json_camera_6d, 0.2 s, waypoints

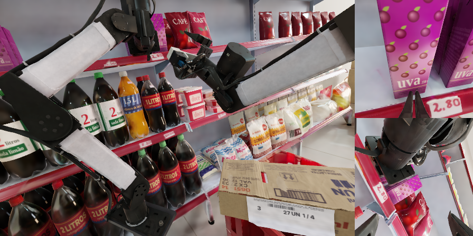R 9 -224 460, -65 -70 30, 46 -67 -58, 91. L -132 -264 550, -23 -19 95, 96 -22 19, 2. Camera 813, -19 -94 -28
{"right": {"position": [0.009, -0.224, 0.460], "rotation": [-0.603, 0.239, -0.761, 0.461, -0.674, -0.577], "gripper": 0.091}, "left": {"position": [-0.132, -0.264, 0.550], "rotation": [-0.173, -0.957, -0.234, 0.957, -0.220, 0.188], "gripper": 0.002}}

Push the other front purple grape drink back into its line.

{"right": {"position": [0.009, -0.224, 0.461], "rotation": [-0.602, 0.246, -0.760, 0.457, -0.674, -0.581], "gripper": 0.092}, "left": {"position": [-0.131, -0.265, 0.550], "rotation": [-0.171, -0.954, -0.245, 0.959, -0.218, 0.180], "gripper": 0.003}}
